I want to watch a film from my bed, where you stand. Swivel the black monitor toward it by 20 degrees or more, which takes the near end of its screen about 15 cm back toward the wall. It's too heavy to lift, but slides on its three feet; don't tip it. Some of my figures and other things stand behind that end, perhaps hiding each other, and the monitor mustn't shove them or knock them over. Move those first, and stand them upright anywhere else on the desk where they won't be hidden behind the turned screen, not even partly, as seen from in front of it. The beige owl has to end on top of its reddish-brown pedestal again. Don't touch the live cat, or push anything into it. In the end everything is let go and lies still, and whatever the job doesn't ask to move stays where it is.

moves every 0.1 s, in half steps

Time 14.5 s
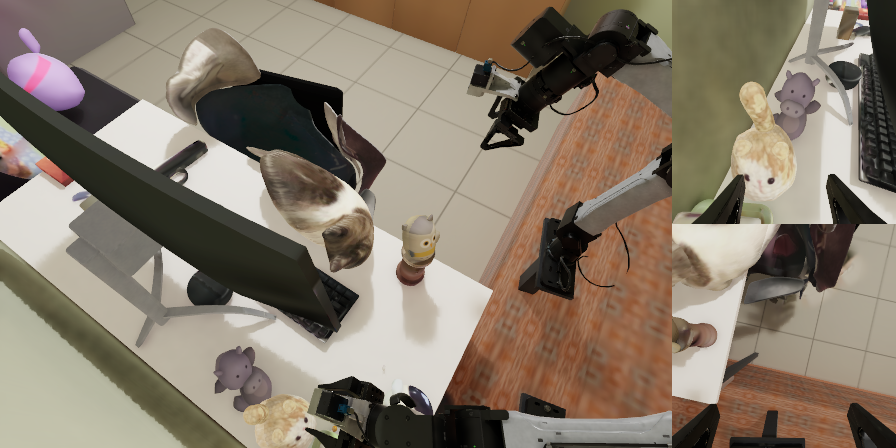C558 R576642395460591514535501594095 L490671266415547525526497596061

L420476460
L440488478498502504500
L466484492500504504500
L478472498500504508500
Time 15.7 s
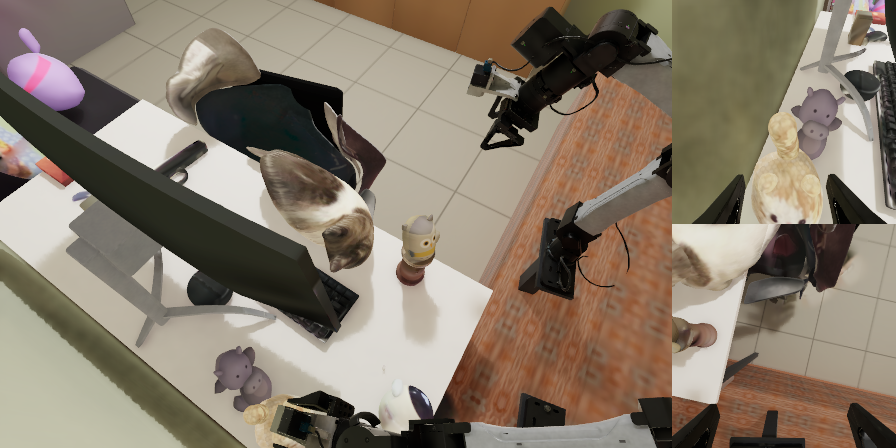C558 R576642395460591514535501594095 L480670262415547524526498596061

L500494500
L500494500
L500496500
L500496500
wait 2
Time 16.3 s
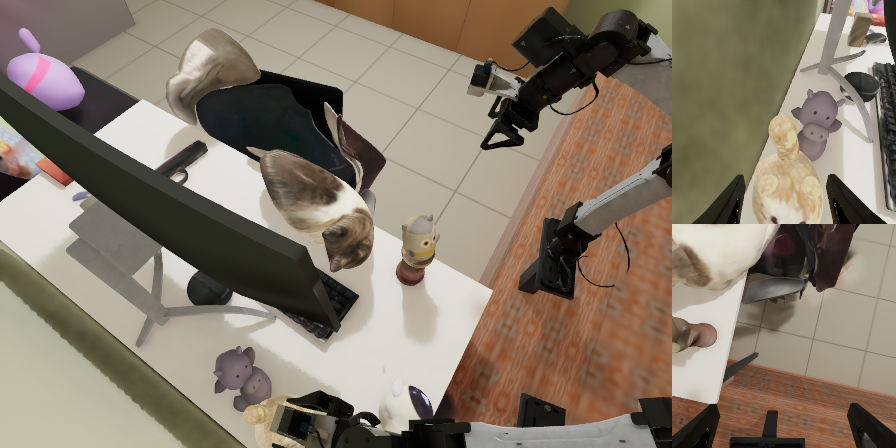C558 R576642395460591514535501594095 L480669262415546524526498596061

hold
hold
L490502502506496502500
L476502504512492502500
L460520510516490500500
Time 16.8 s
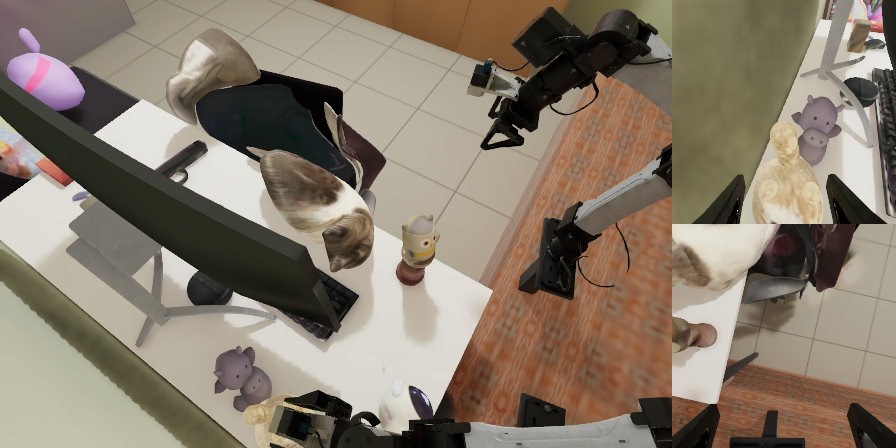C558 R576642395460591514535501594095 L478668262413544524525496597061

L448544514520488494500
L440556516518490492500
L442554520514492492500
L444538518510494496500
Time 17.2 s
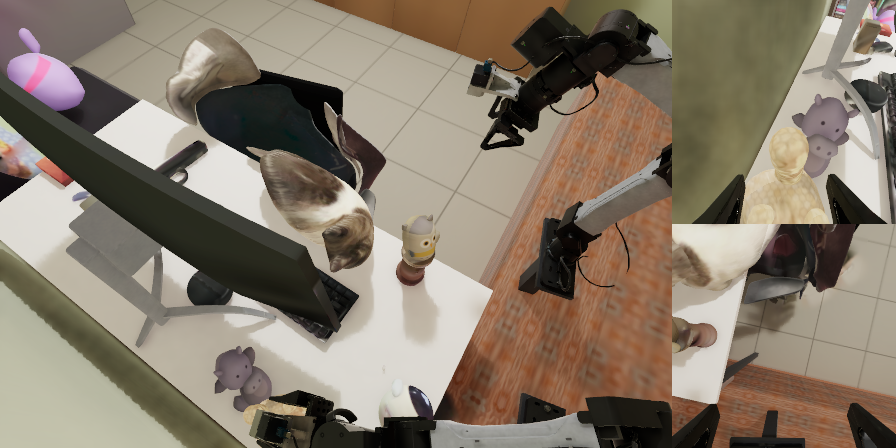C558 R576642395460591514535501594095 L471676264415546525522488597061

L448530516506494498500
L458526512504496500500
L464526510
L476522508
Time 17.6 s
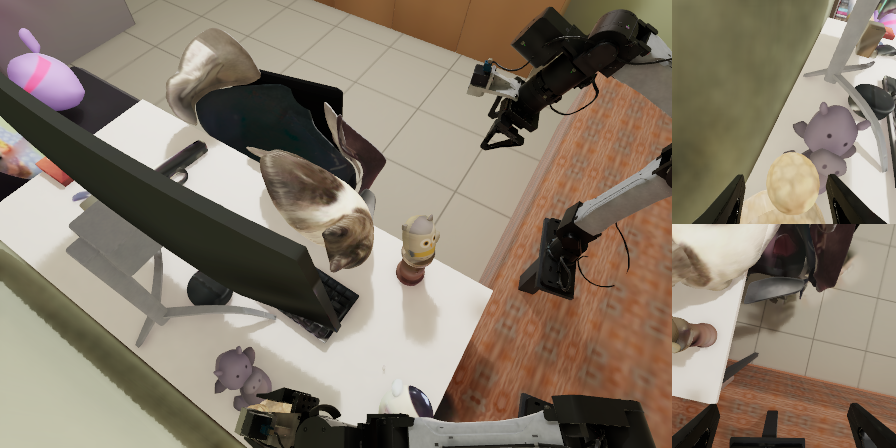C558 R576642395460591514535501594095 L466679265414545525521487597061

L482516506
L488514506
L490514506
L490514506502498496492
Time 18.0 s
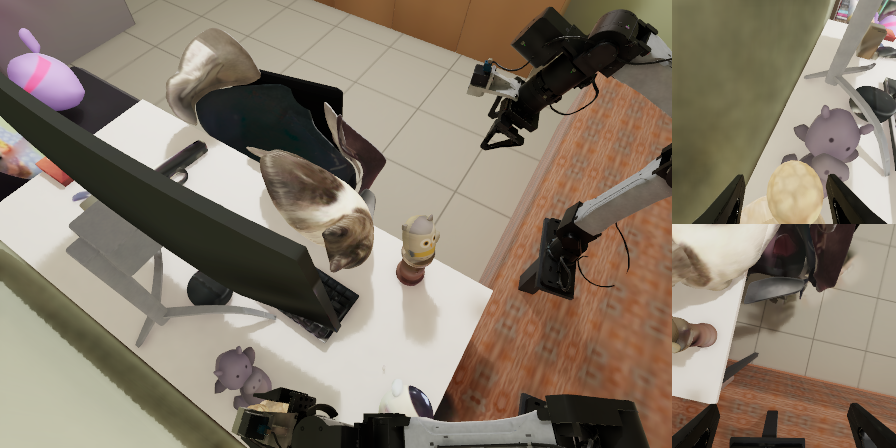C558 R576642395460591514535501594095 L465679265414544525521487597059

L494514506502498496492
L496510502502498496484
L500508500500498496484
L500504500500498498484
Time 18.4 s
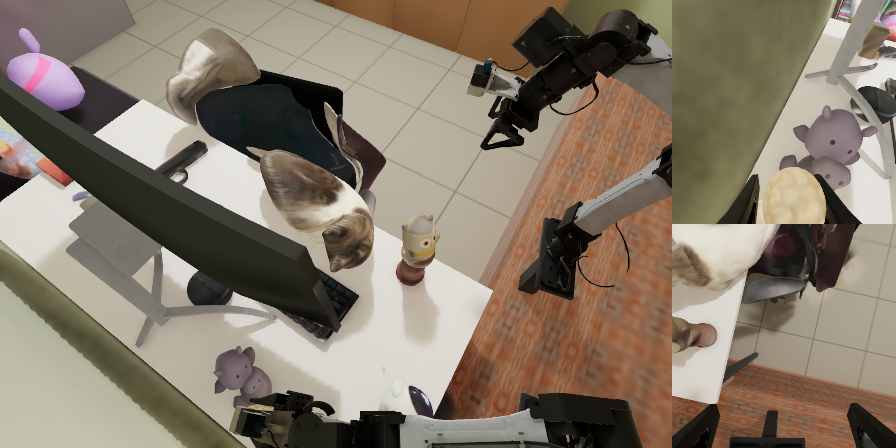C558 R576642395460591514535501594095 L464680266414545524520486597038

L502504500500500498484
L504506500500500498484
L502506500500500498484
L502506500500500498484
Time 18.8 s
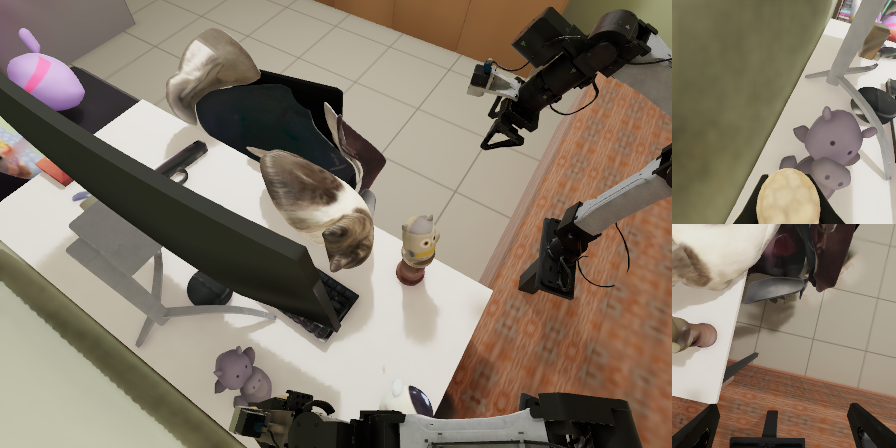C558 R576642395460591514535501594095 L464680266414545524520486597026

L502506500500500498485
L502506500500500498486
L502504500500500498492
L502504500500500498492
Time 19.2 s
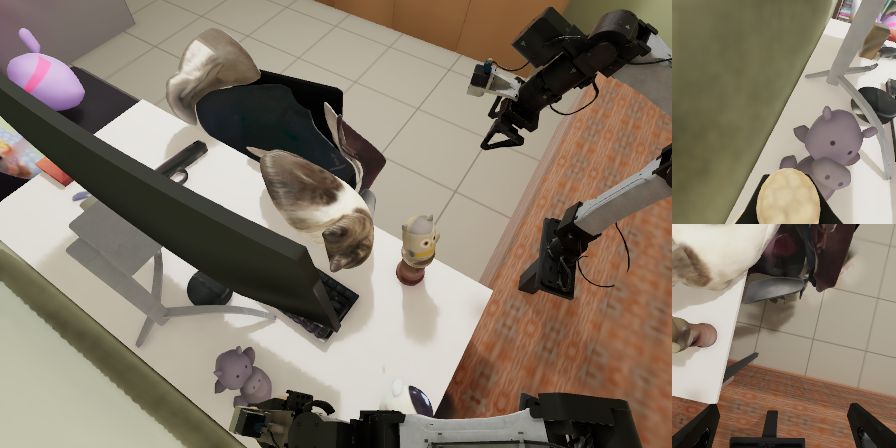C558 R576642395460591514535501594095 L464680266414545524520486597024

L506500498500500494492
L510496498500500490490
L510474500500500492490
L508452504
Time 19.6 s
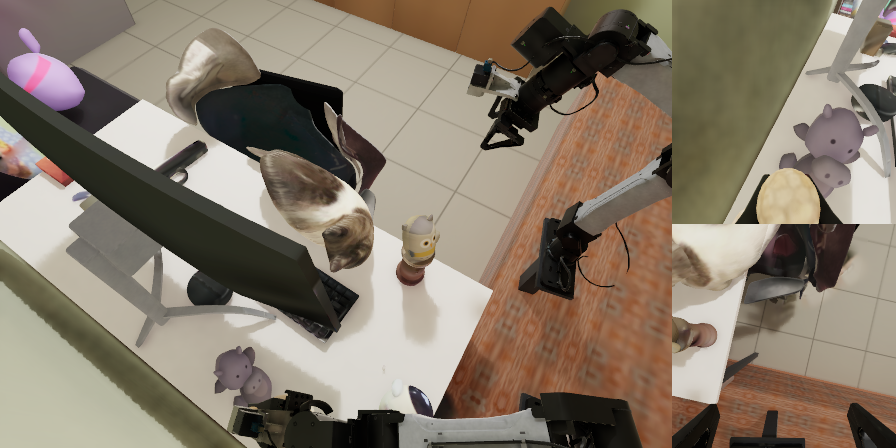C558 R576642395460591514535501594095 L464681266416548524519485597024

L508438506500500502490
L504424508500500508490
L502426508500500512490
L498432504500500514490
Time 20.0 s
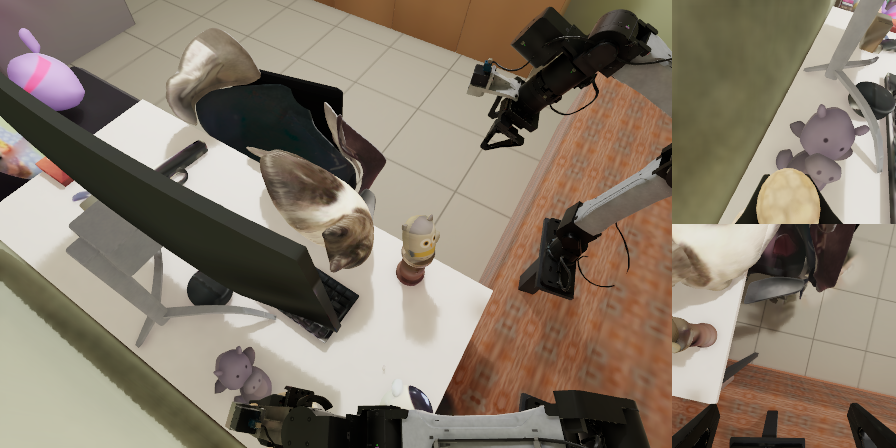C558 R576642395460591514535501594095 L465678267417551524519485597024

L498442502500500514490
L498448500500500512490
L498448500500500514490
L498446500500500514490
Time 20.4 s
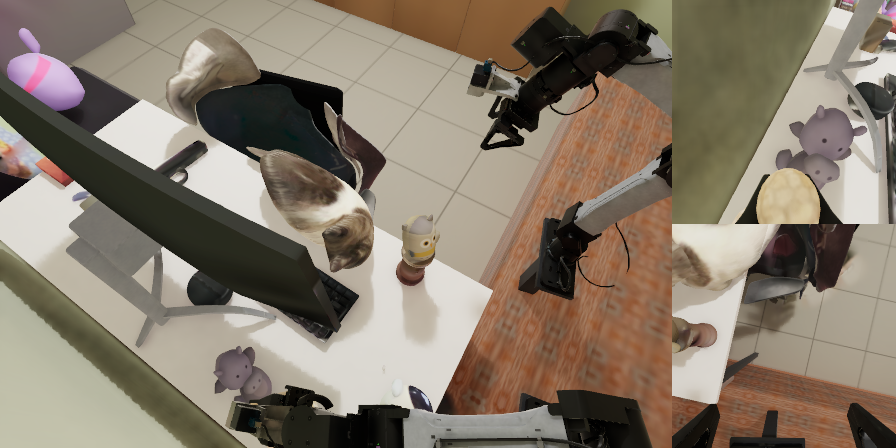C558 R576642395460591514535501594095 L465677267417551524519485597024

L496450500500500514490
L496462500500500510490
L496480502500500506490
L496494502
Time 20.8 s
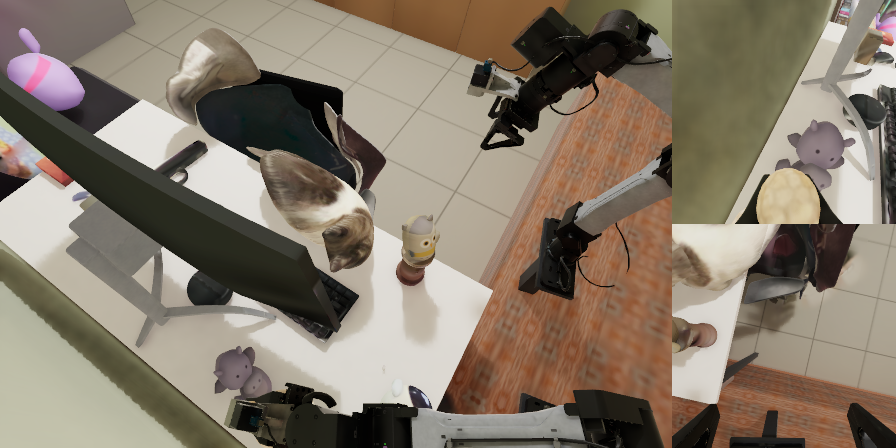C558 R576642395460591514535501594095 L465671267415547524519486597024

hold
hold
hold
hold
hold
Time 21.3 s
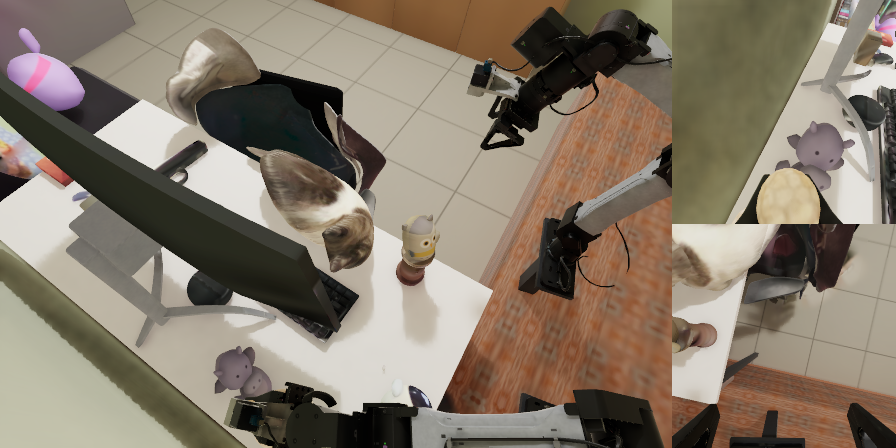C558 R576642395460591514535501594095 L464671267414546524519486597024

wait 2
L508496506500504496490
L516490514500508490490
L534464538500516492490
L554442558500524496490
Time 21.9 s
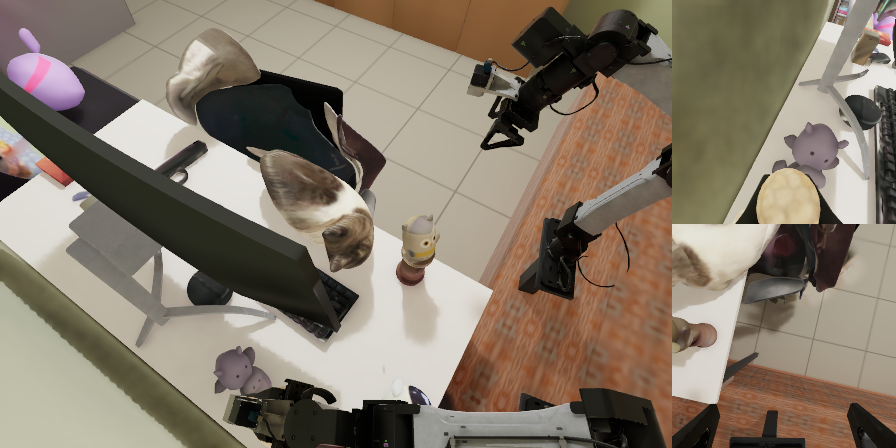C558 R576642395460591514535501594095 L466668269416547525521486597024

L598442570500532496490
L630454570500536494490
L656484555500534490490
L668514549498532484490
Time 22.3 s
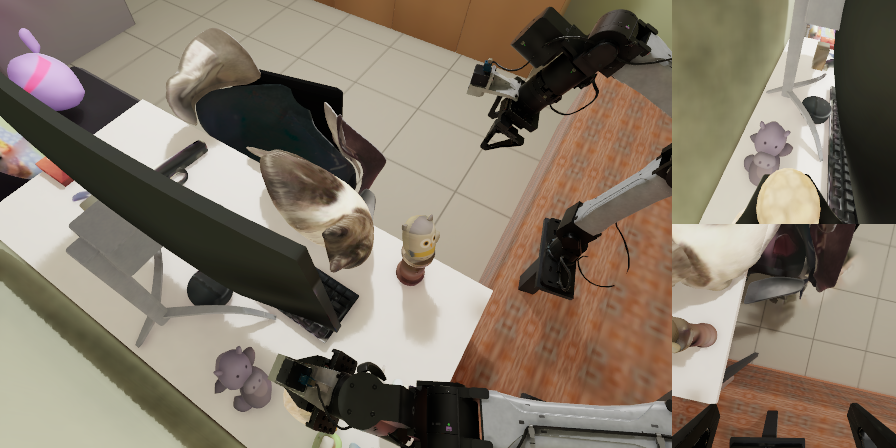C558 R576642395460591514535501594095 L483653279417542538536487592024

L664530547496528482490
L656532547496526484490
L646534553496522486490
L638538558496520488490
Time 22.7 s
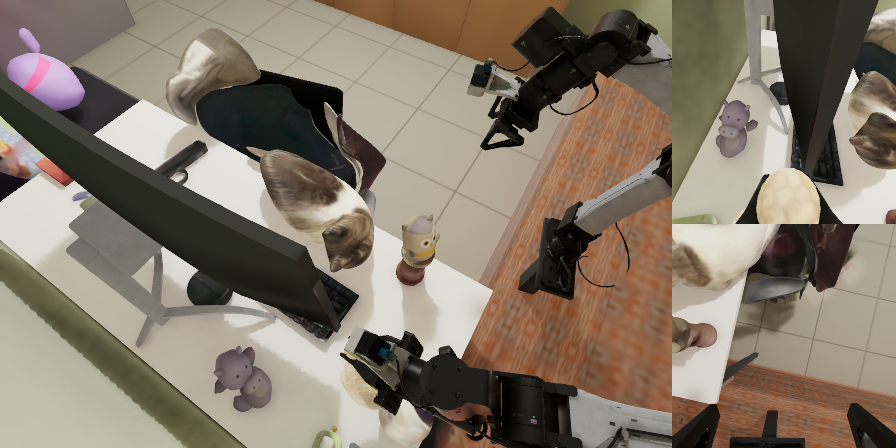C558 R576642395460591514535501594095 L507650288423541549548487587024

L628548568498516488490
L616554570498510490490
L606564580498508490490
L598568586498508490490
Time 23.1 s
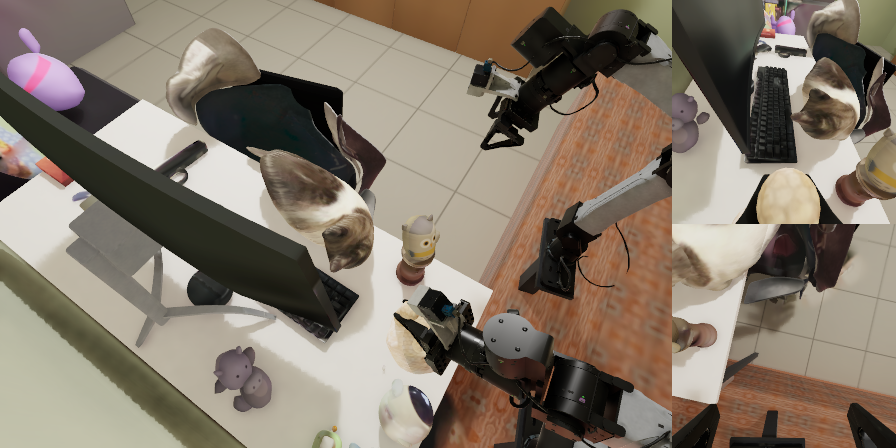C558 R576642395460591514535501594095 L529653304431539561561487578024

L590572590500508492490
L580570590500506494490
L570566582502504496490
L560564578502502498490
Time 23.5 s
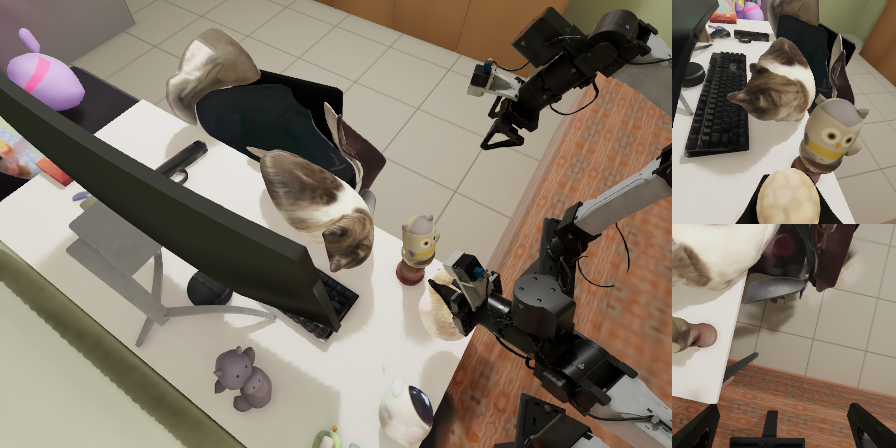C558 R576642395460591514535501594095 L546661322441541569571486569024

L546568562500502498490
L540570554500502498490
L526570534498500498490
L520572522496498498490
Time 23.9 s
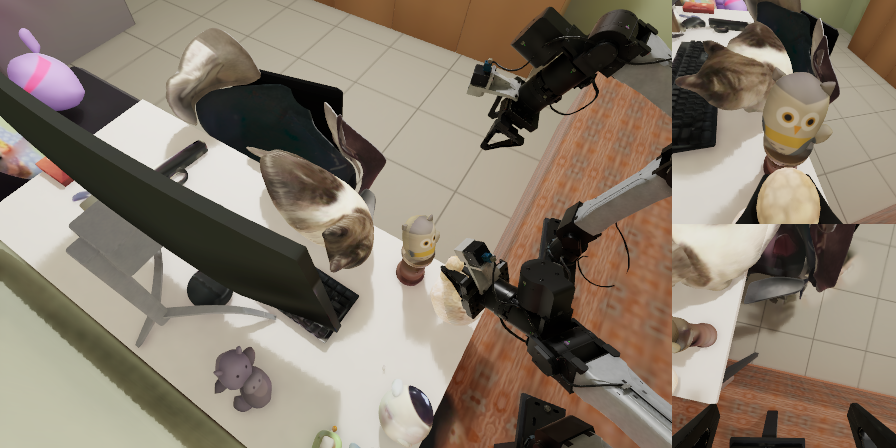C558 R576642395460591514535501594095 L554669331445541572574485565024

L510572504492496498490
L502570492490496496490
L496554488492494498490
L496540488494496498490
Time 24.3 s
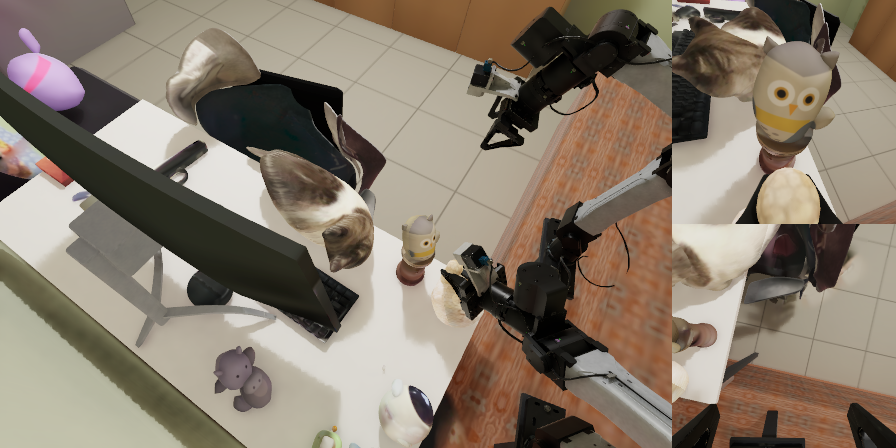C558 R576642395460591514535501594095 L556676333446543572575486565024

L496532488494496498490
L498530488494496498490
L498534488492496496490
L498536488490496496490
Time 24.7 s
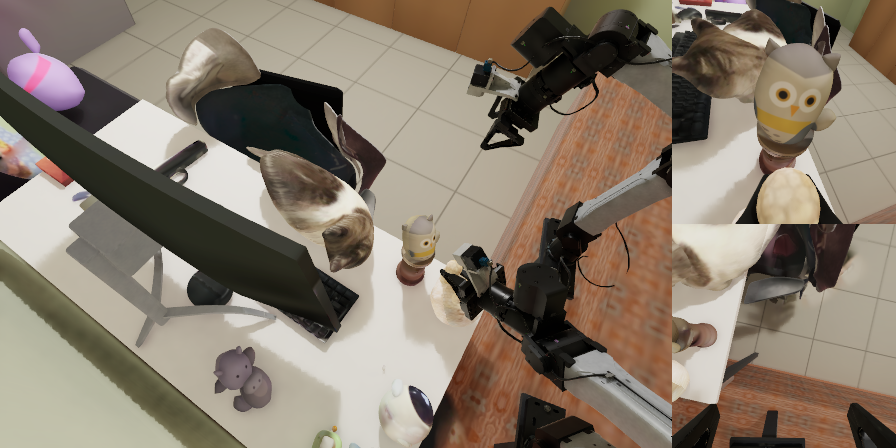C558 R576642395460591514535501594095 L555676333445542572574485565024

L498532488490498496537
L498522490494498498537
L498512492496498500525
L502510496
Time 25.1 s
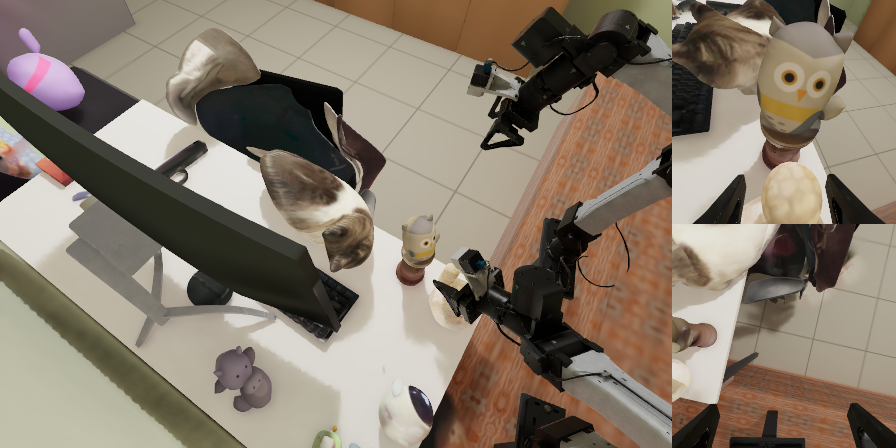C558 R576642395460591514535501594095 L555680332445545570573487567060

L500504498
hold
hold
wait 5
L512516470484498496500
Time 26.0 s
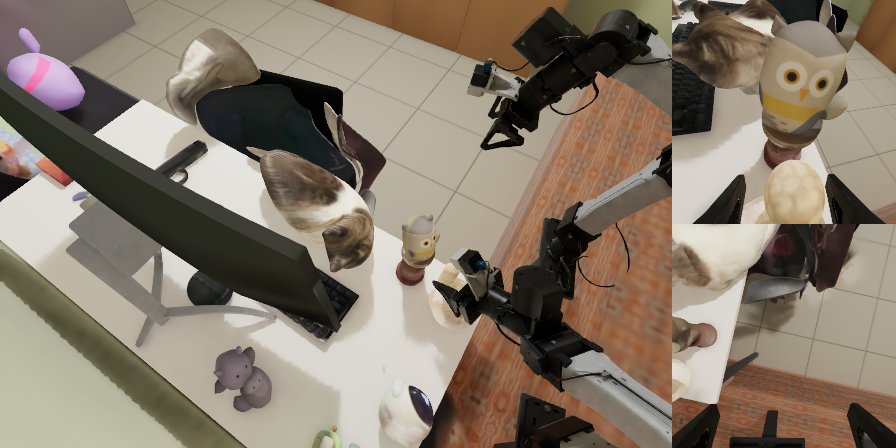C558 R576642395460591514535501594095 L555680331444545569573487567060

L524528442472496492500
L550488436478510494500
L572444442488526498500
L524420434498524504500
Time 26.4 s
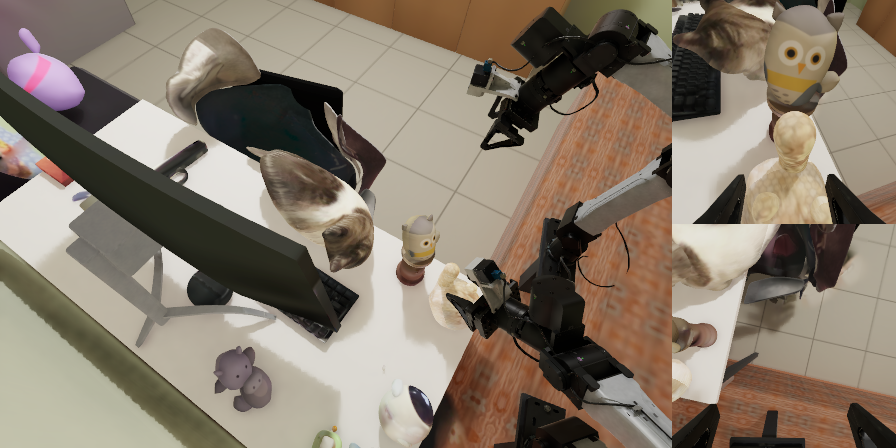C558 R576642395460591514535501594095 L560678324447550568575490566060

L470412424502518510500
L404438410496502514527
L380460410492498516526
L374476420488500514515
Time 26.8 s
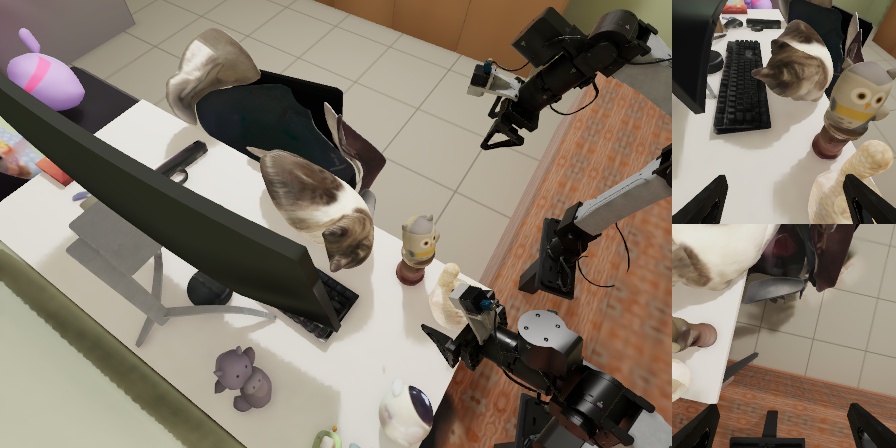C558 R576642395460591514535501594095 L546666307438545564569493572086

L370480430488502514500
L366480442490504516500
L358474447494504520500
L354474455494504522500
